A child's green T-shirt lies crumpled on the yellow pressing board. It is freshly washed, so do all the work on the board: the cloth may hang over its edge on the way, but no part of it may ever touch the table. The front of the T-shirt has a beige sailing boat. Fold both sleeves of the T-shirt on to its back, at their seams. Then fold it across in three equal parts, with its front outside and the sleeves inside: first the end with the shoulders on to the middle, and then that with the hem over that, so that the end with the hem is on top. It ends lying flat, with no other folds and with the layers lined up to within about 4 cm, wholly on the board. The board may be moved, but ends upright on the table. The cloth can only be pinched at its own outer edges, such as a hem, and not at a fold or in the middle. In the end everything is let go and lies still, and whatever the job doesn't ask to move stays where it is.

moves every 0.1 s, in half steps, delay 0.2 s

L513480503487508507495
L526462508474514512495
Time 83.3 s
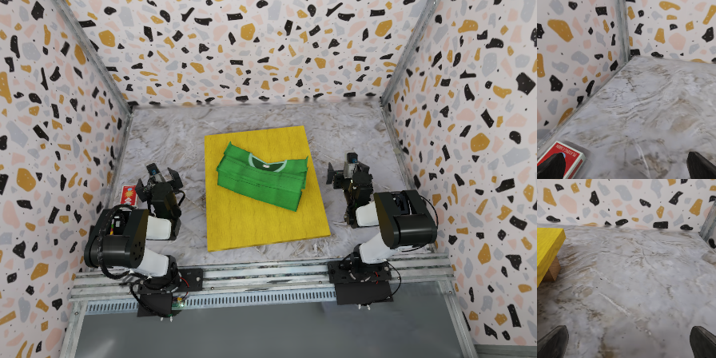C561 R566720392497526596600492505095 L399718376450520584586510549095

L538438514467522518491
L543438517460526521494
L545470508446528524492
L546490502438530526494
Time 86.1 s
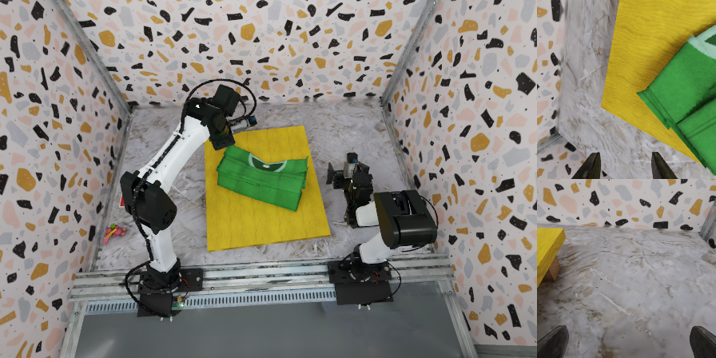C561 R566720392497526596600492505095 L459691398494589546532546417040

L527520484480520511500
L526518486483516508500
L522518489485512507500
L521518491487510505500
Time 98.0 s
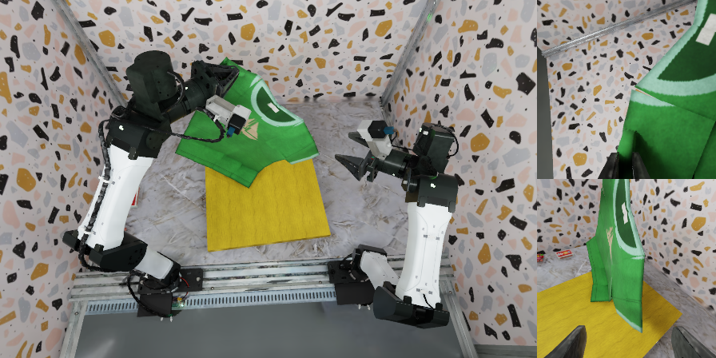C561 R543643355421524556554486583067 L479608381570512571470594514012

hold
hold
hold
hold
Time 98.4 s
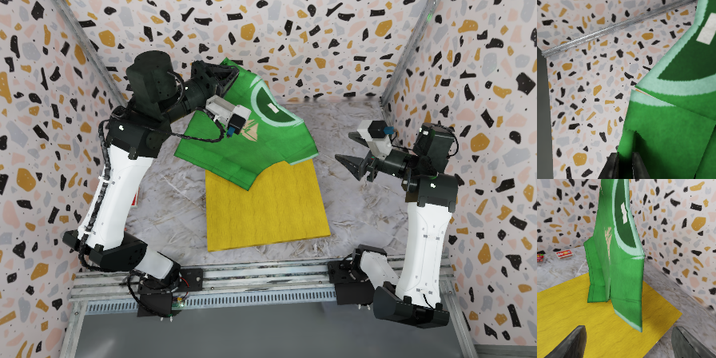C561 R543643355421524556554486583067 L479608381570512571470594514012

hold
hold
hold
hold
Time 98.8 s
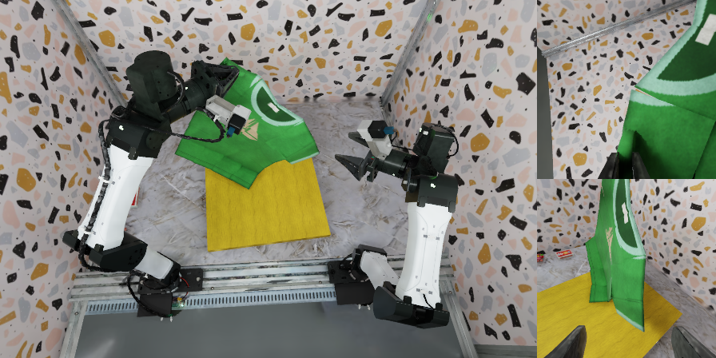C561 R543643355421524556554486583067 L479608381570512571470594514012

hold
hold
hold
hold
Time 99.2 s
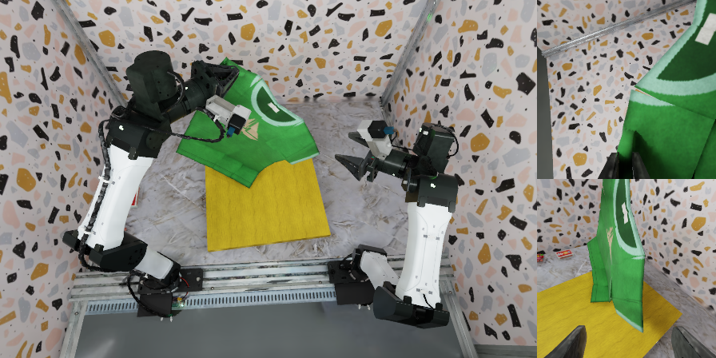C561 R543643355421524556554486583067 L479608381570512571470594514012

hold
hold
hold
hold
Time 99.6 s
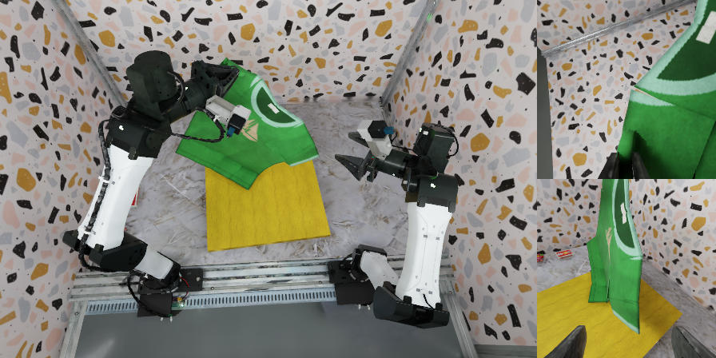C561 R543643355421524556554486583067 L479609381570512571470594514012

hold
hold
hold
hold
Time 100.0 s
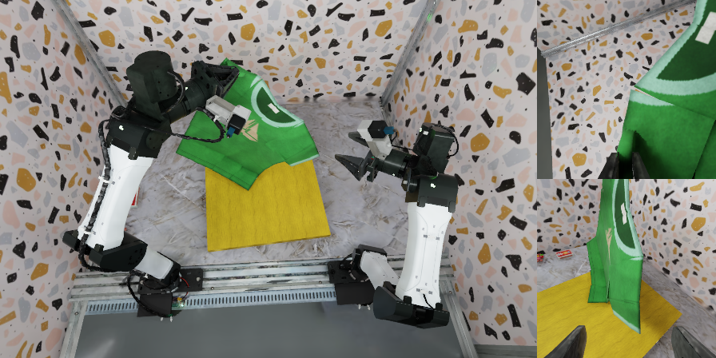C561 R543643355421524556554486583067 L479609381570512571470594513012

hold
hold
hold
hold
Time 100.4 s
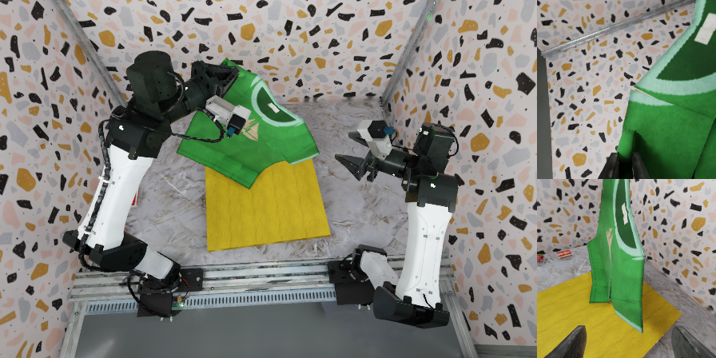C561 R543643355421524556554486583067 L479609381570512571470594513012

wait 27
R491514525488494501500
R482528549478486501500
R481526545480486500500
R480542560471486500495
R478546556469486499495
R477528536479488498500
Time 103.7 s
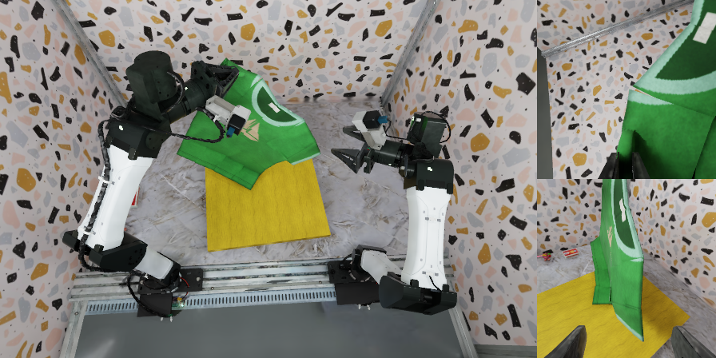C561 R541646362418528549550493587066 L479609381570512571470594513012

R466530532477484497500
R459534526475482497500
R462528521479482498500
R462532515483484498500
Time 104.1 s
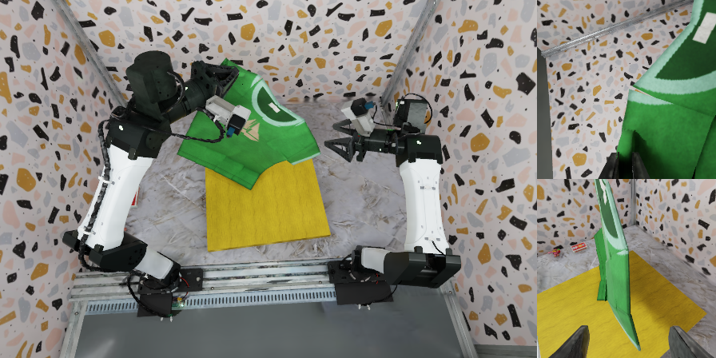C561 R537651370415534539543504590062 L479609381570512571470594513011

R464526506489486498500
R461516500496484499500
R466514503498486500500
R473512508500488500500
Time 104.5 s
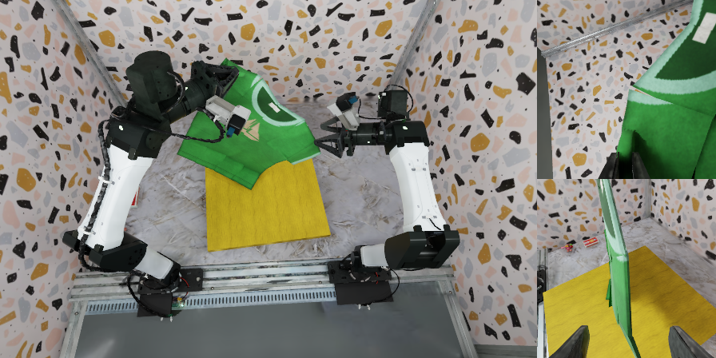C561 R530656373412538529535511593062 L479609381570512571470594513011

R477508507500490500500
R479508507500494500500
R479506505
R479506505
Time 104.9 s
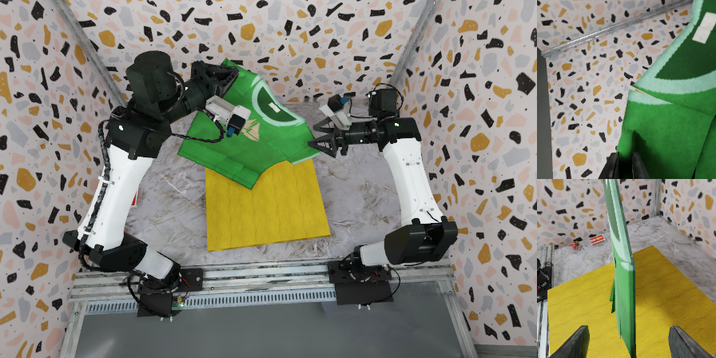C561 R527658374411539524530511595062 L479609381570512571470594513011

R480512504
R486514503494500501460
R492514502494500501460
R496512499494500501460
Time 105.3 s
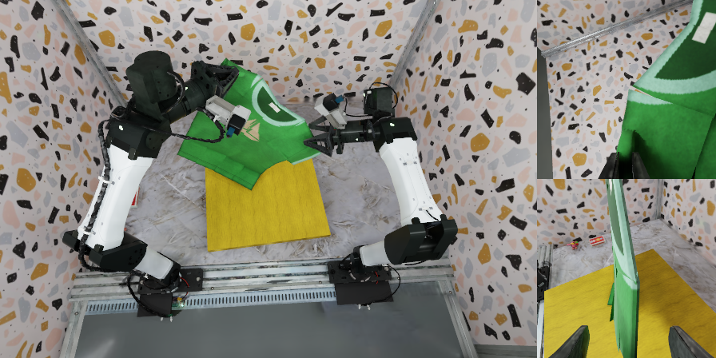C561 R524657375411538524529509595053 L479609381570512571470594513011

R495512497494498501477
R495514497494498499489
R495512497494498499489
R495512497494498499489
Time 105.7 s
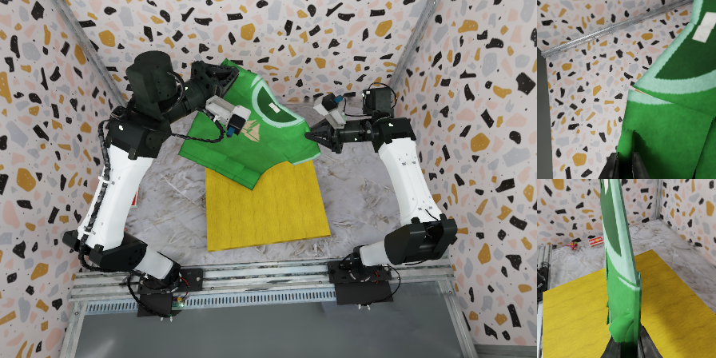C561 R523658375411538524529508595012 L479609381570512571470594513011

R497512497494500501490
R500510498
R500504500
R500494500
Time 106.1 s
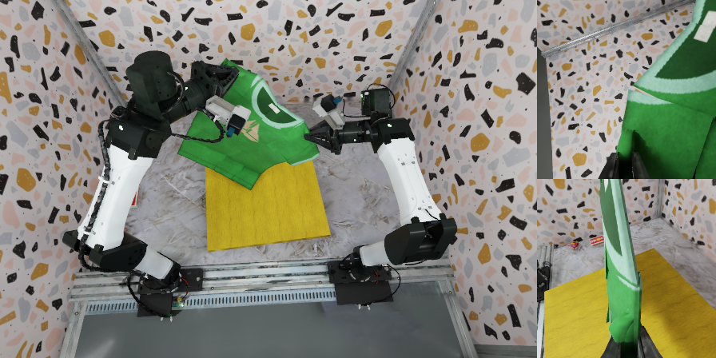C561 R523659375411538523529510595012 L479609381570512571470594513011

R500494500
R500494500
R500494500
R500494500
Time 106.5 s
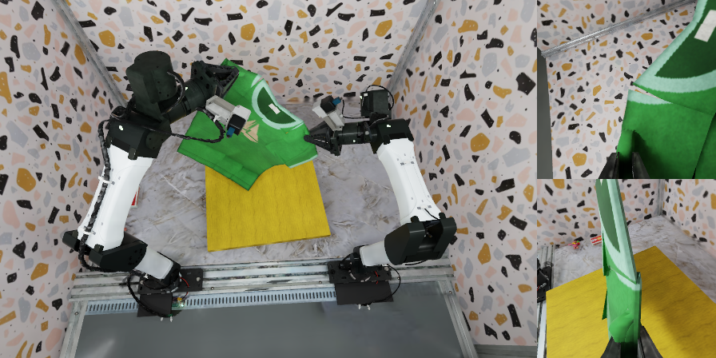C561 R523660375411539523529512595012 L479609381570512571470594513011

R500494500
R500494498
R500496498
R500496498
R500496498
R500496498
R500496498
R500496498
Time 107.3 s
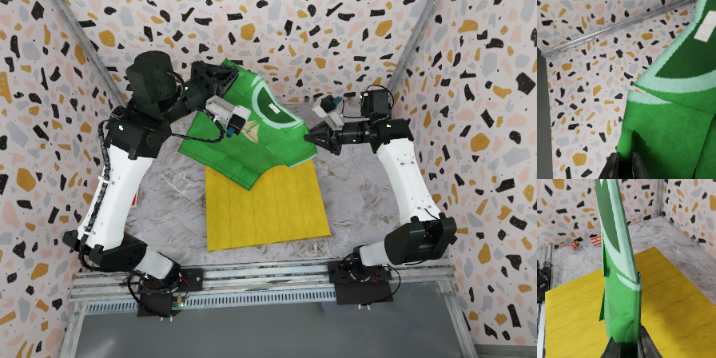C561 R523660375410538523529511595012 L479609381570512571470594513011

R500496498
R500496498
R500496498
R500496498
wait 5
R506484509515502493490 L497500505501496496490
R514472517528504488490 L494500511502494489490
R519462529541508481490 L492496518503492485490
R521468538544512476490 L489484523506490480490
R521472547547514473490 L484476528507488478490
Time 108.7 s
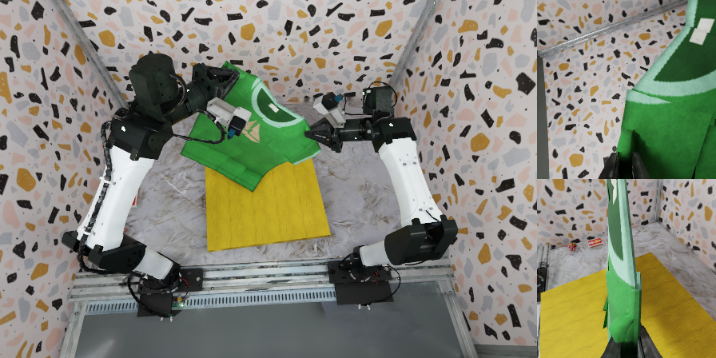C561 R523655376411537526529503596012 L479611381569513571470595512011

R518470553549514473490 L478474531509488477490
R515468558551514472490 L475474534509488477490
R510466563552514474490 L475474536509488477490
R507468570552516474490 L475474536509488477490
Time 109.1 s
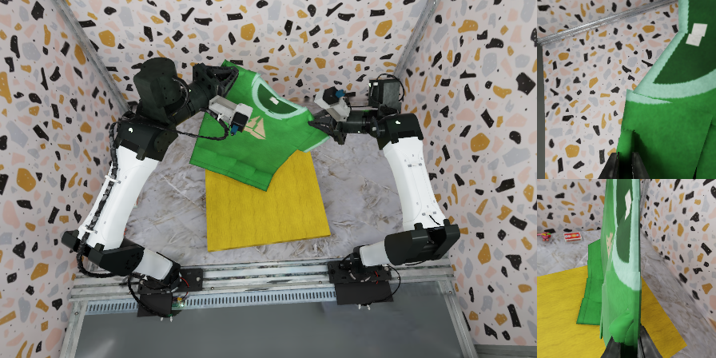C561 R525648380416538538532479592012 L478612386566508574475596512011

R507470576551516472490 L476476538509488475490
R504470581551516472490 L474478541509488475490
R502468584551518472490 L473480545507488478490
R500468584554518474490 L472480547507488478490
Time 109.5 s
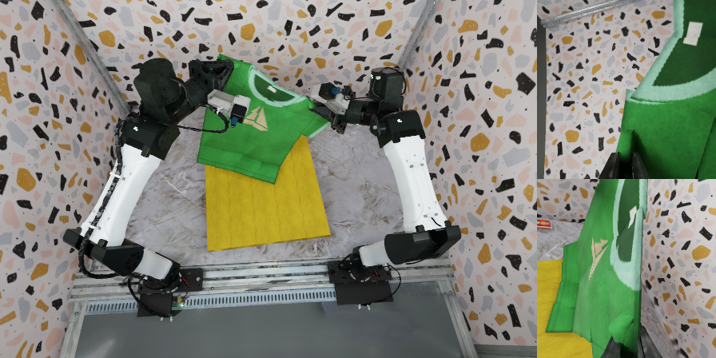C561 R525640386421535550532453582012 L475612391563501578483598513011

R500466584554518474490 L475486553507488478490
R503462587554518474490 L477500562504490481490
R503460589556518473490 L478508568501492485490
R503460589556520475490 L478510568499494488490
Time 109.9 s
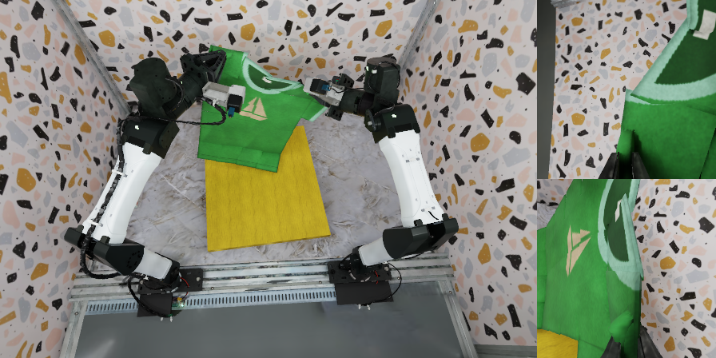C561 R524635394427529561529432567012 L471609396558491581491598517011

R501460588556520475490 L477506564498498492490
R499456588556520475490 L478498560501500494490
R498450591558520477490 L478490558503502493490
R497448589558520477490 L479488554503504493490
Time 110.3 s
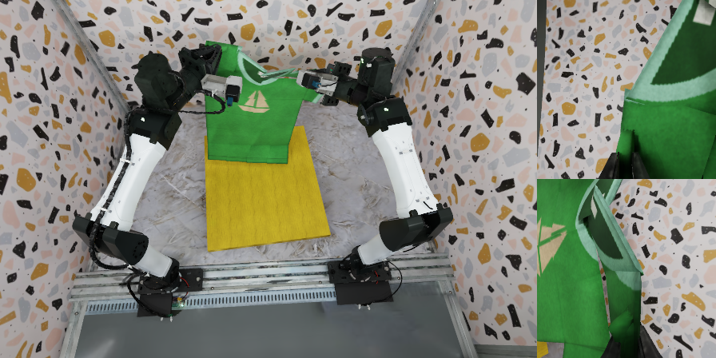C561 R522629404432521571523415547012 L467612405554491584493599515011

R495448589558520477490 L480490556503504495490
R493448588558520477490 L480492558501504496490
R490450586558520477490 L478496560
R490466584558520477490 L478500560
